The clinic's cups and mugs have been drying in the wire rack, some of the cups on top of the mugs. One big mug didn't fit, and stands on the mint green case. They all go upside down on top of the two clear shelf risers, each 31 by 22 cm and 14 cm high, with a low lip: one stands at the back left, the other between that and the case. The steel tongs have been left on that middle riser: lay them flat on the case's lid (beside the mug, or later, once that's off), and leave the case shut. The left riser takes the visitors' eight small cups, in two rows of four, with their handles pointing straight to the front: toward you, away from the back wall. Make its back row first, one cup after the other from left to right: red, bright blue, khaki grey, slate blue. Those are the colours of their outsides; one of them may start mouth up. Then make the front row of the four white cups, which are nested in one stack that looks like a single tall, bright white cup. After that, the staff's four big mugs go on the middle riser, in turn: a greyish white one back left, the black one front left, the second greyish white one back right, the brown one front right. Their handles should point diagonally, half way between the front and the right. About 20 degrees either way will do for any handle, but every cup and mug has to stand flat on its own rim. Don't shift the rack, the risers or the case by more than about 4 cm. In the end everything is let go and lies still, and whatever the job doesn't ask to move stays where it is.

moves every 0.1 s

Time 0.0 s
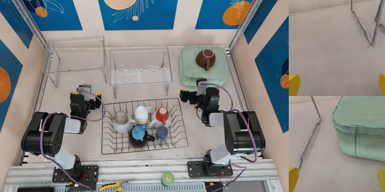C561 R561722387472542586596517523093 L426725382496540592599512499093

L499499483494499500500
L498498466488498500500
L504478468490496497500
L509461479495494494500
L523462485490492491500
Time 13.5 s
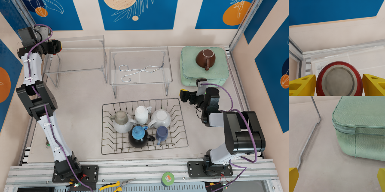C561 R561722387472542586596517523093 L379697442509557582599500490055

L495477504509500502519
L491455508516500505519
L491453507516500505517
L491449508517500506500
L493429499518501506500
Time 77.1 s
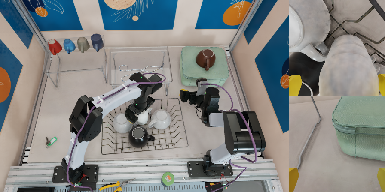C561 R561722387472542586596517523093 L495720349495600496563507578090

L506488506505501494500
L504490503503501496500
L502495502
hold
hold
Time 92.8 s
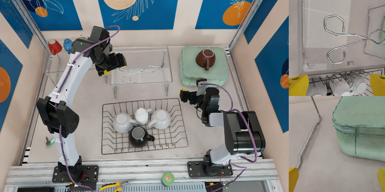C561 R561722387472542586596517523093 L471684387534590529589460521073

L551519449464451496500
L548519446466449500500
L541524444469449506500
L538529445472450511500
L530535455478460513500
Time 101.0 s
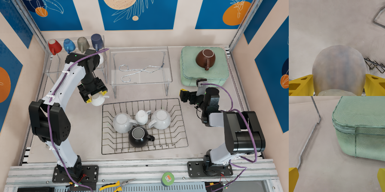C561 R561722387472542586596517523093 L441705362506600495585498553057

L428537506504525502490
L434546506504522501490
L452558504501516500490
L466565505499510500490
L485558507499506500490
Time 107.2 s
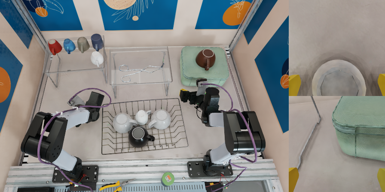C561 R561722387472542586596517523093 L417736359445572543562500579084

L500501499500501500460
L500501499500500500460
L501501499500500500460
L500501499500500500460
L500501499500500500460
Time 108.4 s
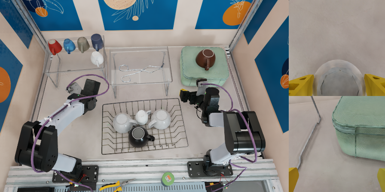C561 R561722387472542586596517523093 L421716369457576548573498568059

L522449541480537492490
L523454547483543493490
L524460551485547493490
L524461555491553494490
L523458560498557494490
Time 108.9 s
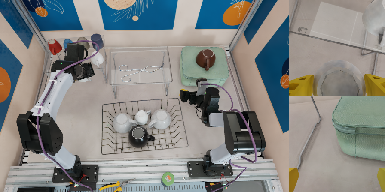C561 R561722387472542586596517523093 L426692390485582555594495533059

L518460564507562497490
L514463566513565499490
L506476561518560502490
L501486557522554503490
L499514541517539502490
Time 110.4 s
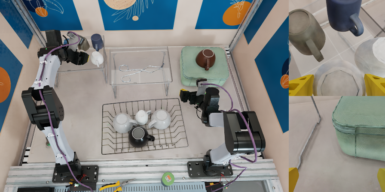C561 R561722387472542586596517523093 L420695421531570564589503454059

L498517498495498499490
L501516499496500498490
L502515499496500497490
L503514499496500497490
L503515499496500497490
L503514499496501497490
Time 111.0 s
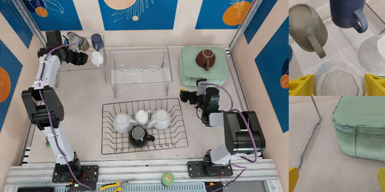C561 R561722387472542586596517523093 L420696421529572563590503456059

L503513500497501497490
L503510500498501498490
L503506500
L503500501
L502498501
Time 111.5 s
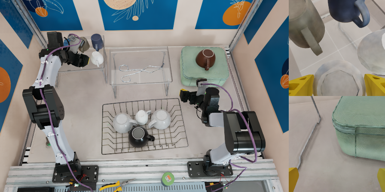C561 R561722387472542586596517523093 L420700421530573561590500456059

L502498501
L501498501
L500499501
L500499502
L499499502
L499499501
L499499501
L500499501
hold
L500499501
hold
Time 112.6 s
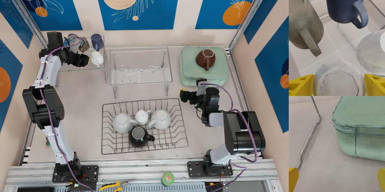C561 R561722387472542586596517523093 L420700421531573561589500455059

hold
hold
hold
L499503499499500500522
L499507499498499500522
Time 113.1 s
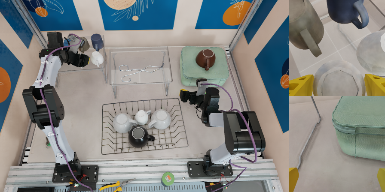C561 R561722387472542586596517523093 L420700421531572562589500455069

L499506497497499500520
L500506496497499499500
L498488490498500499500
L496470485499501500500
L495461479
L492452476499500500500
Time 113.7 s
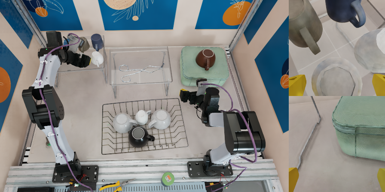C561 R561722387472542586596517523093 L420698419532574560589498455079

L493449471499500500500
L495448466499499499500
L512456464494495497500
L526464465489491496500
L545479465482488494500
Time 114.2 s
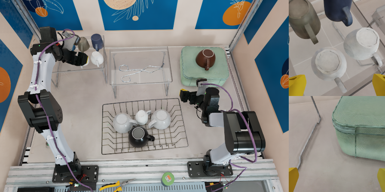C561 R561722387472542586596517523093 L422689412533576556591491460079

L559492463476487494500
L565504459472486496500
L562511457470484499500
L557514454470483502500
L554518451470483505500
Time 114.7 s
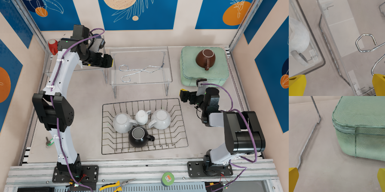C561 R561722387472542586596517523093 L454690400535587536593475472079

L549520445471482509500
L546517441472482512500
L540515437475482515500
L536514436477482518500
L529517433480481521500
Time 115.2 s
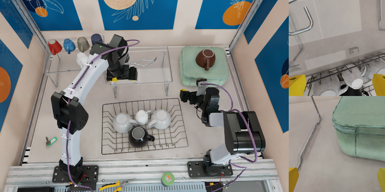C561 R561722387472542586596517523093 L481696380525596513597476490079

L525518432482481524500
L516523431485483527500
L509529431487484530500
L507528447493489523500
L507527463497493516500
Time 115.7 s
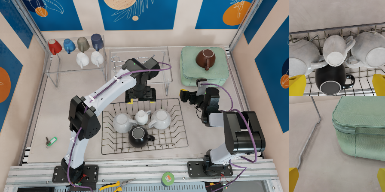C561 R561722387472542586596517523093 L498705355505600500600495502079

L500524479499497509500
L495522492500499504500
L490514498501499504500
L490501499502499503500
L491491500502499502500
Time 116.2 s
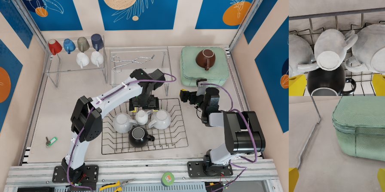C561 R561722387472542586596517523093 L500714351503600499600497502079

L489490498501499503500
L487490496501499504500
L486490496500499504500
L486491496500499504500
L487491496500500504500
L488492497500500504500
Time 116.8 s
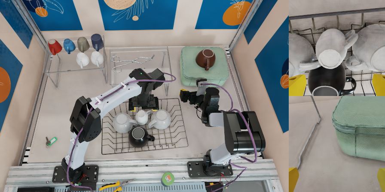C561 R561722387472542586596517523093 L499713351502600499600498502079

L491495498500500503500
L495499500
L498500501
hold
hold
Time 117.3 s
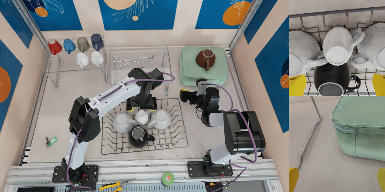C561 R561722387472542586596517523093 L497712350500600499600500503079

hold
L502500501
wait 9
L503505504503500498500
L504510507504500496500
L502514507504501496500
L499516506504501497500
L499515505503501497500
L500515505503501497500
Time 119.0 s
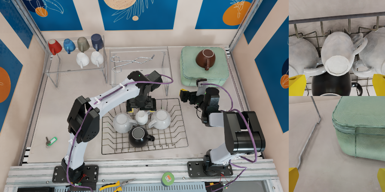C561 R561722387472542586596517523093 L497717352501600500600499502079

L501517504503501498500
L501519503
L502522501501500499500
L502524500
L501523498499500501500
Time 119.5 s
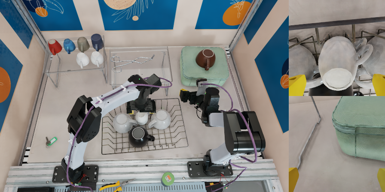C561 R561722387472542586596517523093 L497723352502600501600498502079

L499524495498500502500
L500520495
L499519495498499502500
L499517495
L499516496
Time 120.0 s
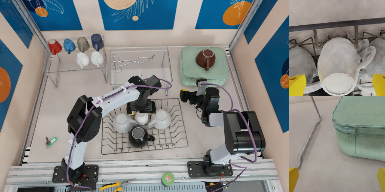C561 R561722387472542586596517523093 L497725352502600501600498502079

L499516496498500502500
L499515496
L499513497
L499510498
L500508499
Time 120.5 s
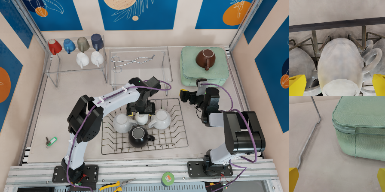C561 R561722387472542586596517523093 L496727352501600501600498502079

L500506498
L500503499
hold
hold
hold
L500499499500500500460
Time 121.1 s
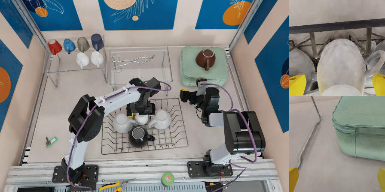C561 R561722387472542586596517523093 L496728351501600500600499503070

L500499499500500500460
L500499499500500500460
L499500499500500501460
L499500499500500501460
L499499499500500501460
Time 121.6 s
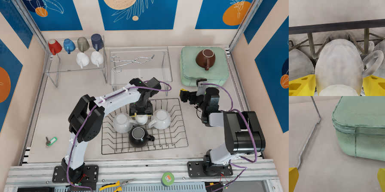C561 R561722387472542586596517523093 L496728351501600500600499503055

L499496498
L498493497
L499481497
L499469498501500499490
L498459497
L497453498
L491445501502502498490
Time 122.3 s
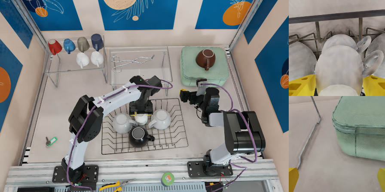C561 R561722387472542586596517523093 L496723351499600499600501503055

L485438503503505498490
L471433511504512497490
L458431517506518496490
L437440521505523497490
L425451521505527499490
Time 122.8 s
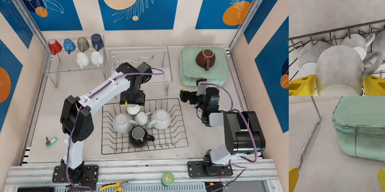C561 R561722387472542586596517523093 L484708357500600501599500490055

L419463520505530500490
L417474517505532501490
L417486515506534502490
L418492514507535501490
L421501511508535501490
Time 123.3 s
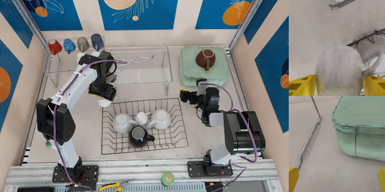C561 R561722387472542586596517523093 L450706363499600499593501462055

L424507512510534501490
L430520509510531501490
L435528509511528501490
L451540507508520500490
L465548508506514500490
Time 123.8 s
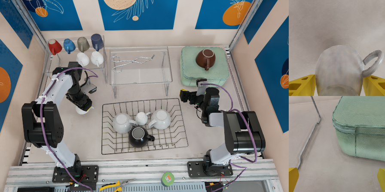C561 R561722387472542586596517523093 L422722359498600496581499441055

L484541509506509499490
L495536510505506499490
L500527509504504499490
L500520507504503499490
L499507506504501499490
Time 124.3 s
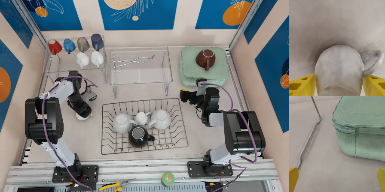C561 R561722387472542586596517523093 L420735358498600495578498438055

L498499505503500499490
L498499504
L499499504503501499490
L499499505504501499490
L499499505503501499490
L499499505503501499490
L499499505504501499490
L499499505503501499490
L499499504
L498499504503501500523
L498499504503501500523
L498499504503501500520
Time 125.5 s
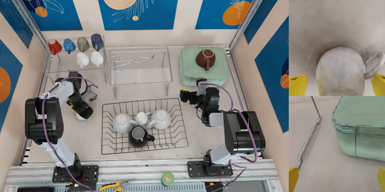C561 R561722387472542586596517523093 L420736359498600497578500437076

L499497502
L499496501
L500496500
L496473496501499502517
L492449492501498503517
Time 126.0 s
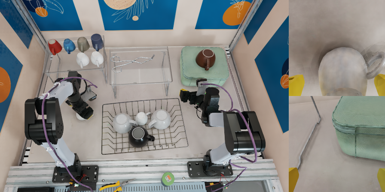C561 R561722387472542586596517523093 L419734359498600498578500437088

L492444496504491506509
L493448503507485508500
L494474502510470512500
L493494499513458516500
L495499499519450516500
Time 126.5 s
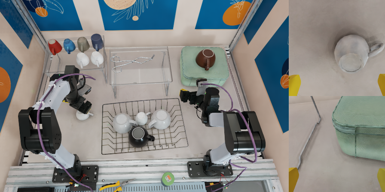C561 R561722387472542586596517523093 L417722359485599507590517459092

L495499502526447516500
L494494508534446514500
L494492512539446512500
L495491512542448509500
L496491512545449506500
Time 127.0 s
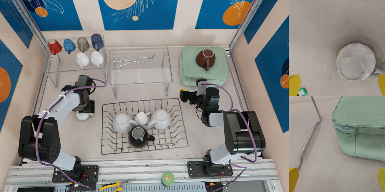C561 R561722387472542586596517523093 L417724357461590521591535522092

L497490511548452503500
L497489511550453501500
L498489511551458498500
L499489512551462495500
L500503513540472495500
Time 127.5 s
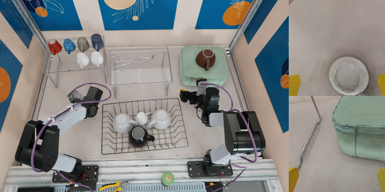C561 R561722387472542586596517523093 L418727356446575538568513572092

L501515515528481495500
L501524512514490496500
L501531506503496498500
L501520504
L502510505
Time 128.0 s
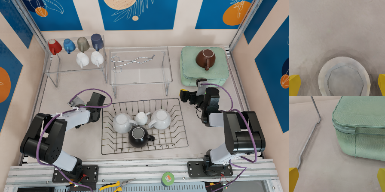C561 R561722387472542586596517523093 L418735357445573540561503579092

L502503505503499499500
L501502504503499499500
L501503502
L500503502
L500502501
